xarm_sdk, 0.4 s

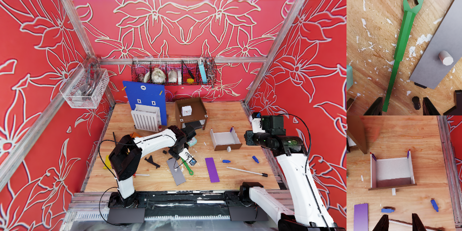R 231 -316 260, 63 -4 -77, -3 -100 3, 29. L 219 33 92, 10 -6 -99, -70 70 -11, 46. Camera -153 63 862, 66 0 -75, -1 -100 -1
right.set_servo_cartesian([230.9, -315.9, 260.4, 178.0, -39.3, -0.4])
right.set_gripper_position(265)
left.set_servo_cartesian([219.1, 33.1, 92.3, -173.4, 1.8, -134.9])
left.set_gripper_position(423)

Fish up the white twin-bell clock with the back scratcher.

right.set_servo_cartesian([227.2, -310.8, 268.0, 179.5, -40.1, 0.4])
right.set_gripper_position(272)
left.set_servo_cartesian([203.6, 17.0, 77.2, -178.5, 2.9, -145.6])
